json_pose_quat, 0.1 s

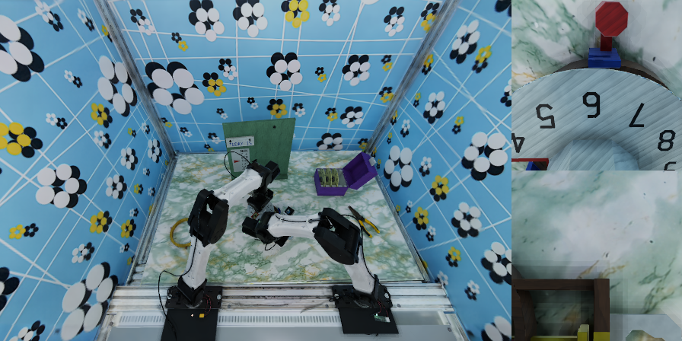R 248 -35 25, 45 -39 -80, -65 -76 0, 15. L 330 57 86, 1 -1 -100, 77 -64 1, 46. Camera -129 66 893, 64 1 -77, 0 -100 -2
{"right": {"position": [0.248, -0.035, 0.025], "rotation": [0.108, 0.890, -0.331, 0.295], "gripper": 0.015}, "left": {"position": [0.330, 0.057, 0.086], "rotation": [0.008, 0.906, 0.423, 0.000], "gripper": 0.046}}

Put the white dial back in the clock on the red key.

{"right": {"position": [0.246, -0.035, 0.024], "rotation": [0.108, 0.890, -0.336, 0.288], "gripper": 0.000}, "left": {"position": [0.327, 0.046, 0.090], "rotation": [0.006, 0.907, 0.420, 0.001], "gripper": 0.000}}
